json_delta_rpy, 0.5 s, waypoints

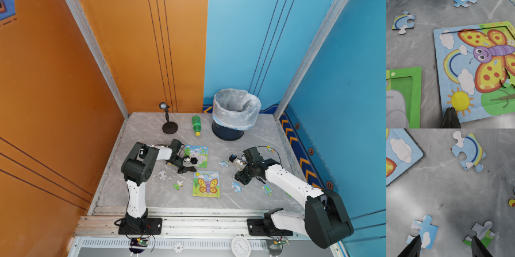R 235 -196 66, 25 23 -94, 73 -68 3, 52. L 283 49 19, -18 -79 -59, -97 23 0, 0. Camera -122 48 897, 64 1 -77, 1 -100 -1

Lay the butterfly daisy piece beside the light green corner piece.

{"right": {"position": {"x": 27.7, "y": -167.4, "z": -21.5}, "rotation": {"roll": 4.1, "pitch": -1.8, "yaw": -24.0}, "grip": 0.57}, "left": {"position": {"x": -3.8, "y": 4.8, "z": -11.9}, "rotation": {"roll": 2.1, "pitch": 1.5, "yaw": 0.0}}}
